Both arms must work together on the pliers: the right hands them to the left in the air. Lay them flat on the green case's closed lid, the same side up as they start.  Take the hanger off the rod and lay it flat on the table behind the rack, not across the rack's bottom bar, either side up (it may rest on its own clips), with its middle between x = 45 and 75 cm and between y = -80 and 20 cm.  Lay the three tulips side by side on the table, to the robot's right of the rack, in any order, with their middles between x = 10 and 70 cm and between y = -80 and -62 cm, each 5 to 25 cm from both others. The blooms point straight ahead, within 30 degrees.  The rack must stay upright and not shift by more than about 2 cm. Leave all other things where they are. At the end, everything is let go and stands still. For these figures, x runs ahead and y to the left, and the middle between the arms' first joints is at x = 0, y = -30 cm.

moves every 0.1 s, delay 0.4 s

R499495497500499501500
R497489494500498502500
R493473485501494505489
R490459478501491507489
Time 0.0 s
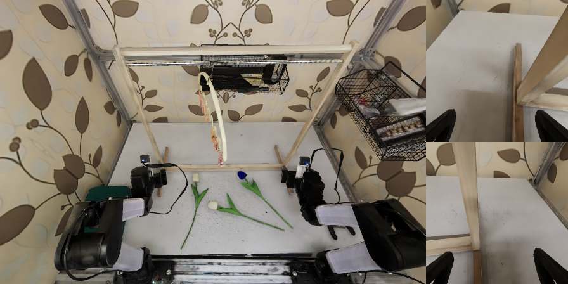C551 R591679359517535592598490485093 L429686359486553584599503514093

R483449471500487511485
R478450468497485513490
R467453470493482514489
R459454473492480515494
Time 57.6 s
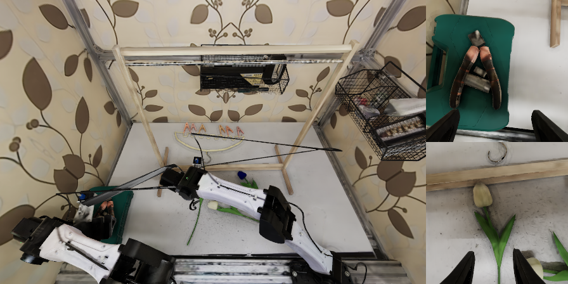C551 R484681339508585552599498488044 L402668298495586551599500510084

R484474523511491508500
R489477516508494507500
R493481511505496506500
R495483508504498505500
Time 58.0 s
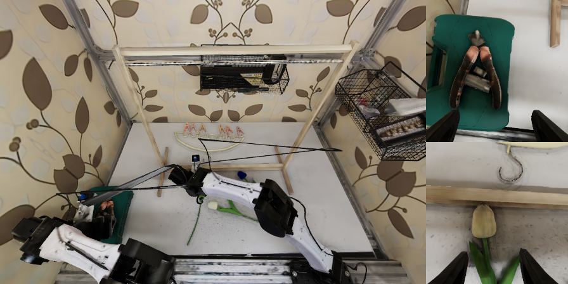C551 R484691352503579561600492505060 L402668298495586551599500510084

R497484506503499505500
R497484505502499505500
R498485505502499505500
R498486504502500505500
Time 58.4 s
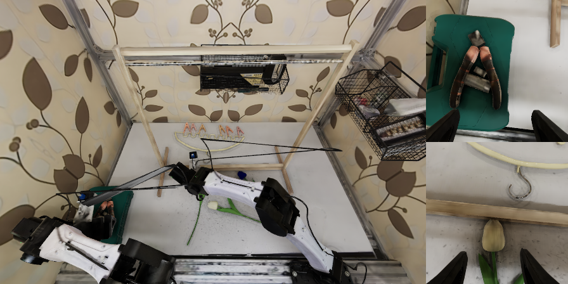C551 R481689356497576565599494511061 L402668298495586551599500510084

R498491503501500504500
R497497501
R499503499
R499505498
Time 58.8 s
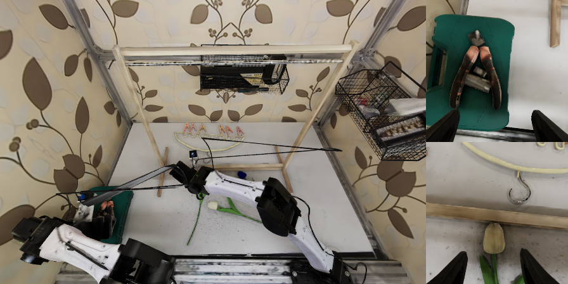C551 R481687357496575567599495511061 L402668298495586551599500510084

R499505498
R500504498
R500503499
R500503499
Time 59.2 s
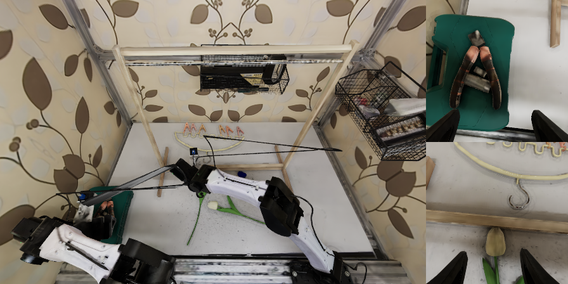C551 R480683358494573568599499511061 L402668298495586551599500510084

R500503499
R500502500
R500502500
R501502500
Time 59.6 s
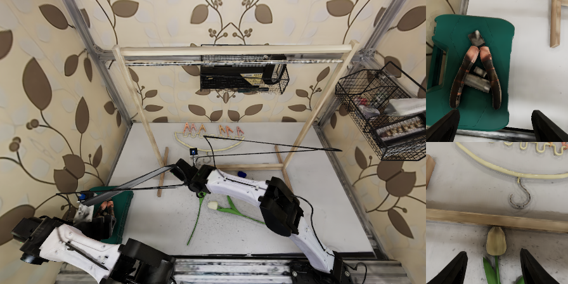C551 R480684358493573568599499511061 L402668298495586551599500510084

R501502500
R500502500
R500502500
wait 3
R500507503
R500513507
R500525511
R499536514
R499541511500499499495
R500541506499499498495
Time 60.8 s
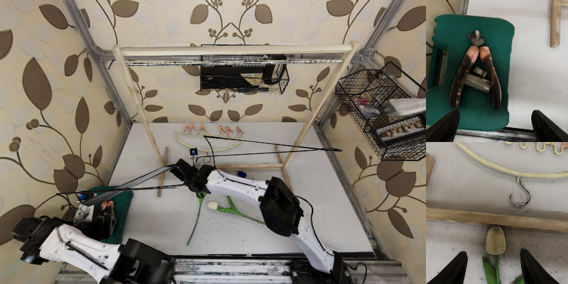C551 R480684357493574567599499511061 L402668298495586551599500510084

R499530502
R497519502
R498513501
R499512501
